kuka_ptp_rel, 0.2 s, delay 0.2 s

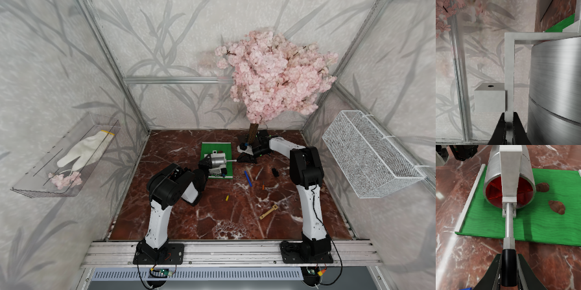R joints 12 138 105 -46 -54 -77, 449 -71 55, -6 82 -57, 100 7 0, 15. L joints -30 124 36 86 -17 89, 432 106 113, 97 -23 0, 0 0 -100, 8. Camera -54 58 797, 64 0 -77, -1 -100 0

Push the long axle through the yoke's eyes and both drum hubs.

R: PTP_REL {A1 -0.01, A2 -0.05, A3 -0.09, A4 0.03, A5 0.02, A6 -0.05}
R: GRIP(0.0)
L: GRIP(0.0)
